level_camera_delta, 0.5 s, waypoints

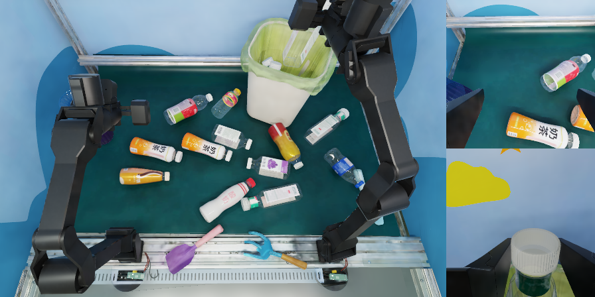R 239 369 580, -10 8 99, 99 15 9, 37. L -269 582 429, 0 65 76, 100 0 0, 86. Camera 863, 2 89 46, 100 -2 0

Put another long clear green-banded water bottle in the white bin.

R496728609444507464463 L500500500500500500500
